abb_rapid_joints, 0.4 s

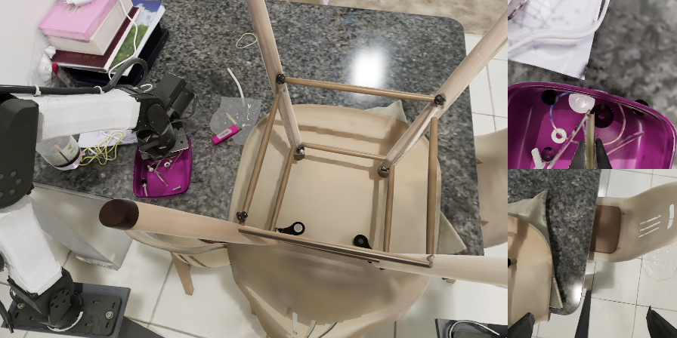R joints -12 77 99 -84 -7 -11, 276 -438 315, 50 2 -87, 2 -100 -1, 92. L joints -25 109 68 -37 -17 -46, 366 287 28, 31 18 -93, 41 -91 -4, 7. Camera -93 -4 707, 53 10 -84, 11 -99 -5
T_ROB_R: MoveAbsJ [-12.3,76.7,99.0,-83.8,-6.7,-11.0], vmax, fine, tool0;
T_ROB_R: g_MoveTo 91.8;
T_ROB_L: MoveAbsJ [-24.6,108.7,68.1,-37.2,-16.8,-46.4], vmax, fine, tool0;
T_ROB_L: g_MoveTo 6.5;

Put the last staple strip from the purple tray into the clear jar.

T_ROB_L: MoveAbsJ [-24.5,106.7,76.6,-45.5,-17.2,-46.1], vmax, fine, tool0;
T_ROB_L: g_MoveTo 2.0;
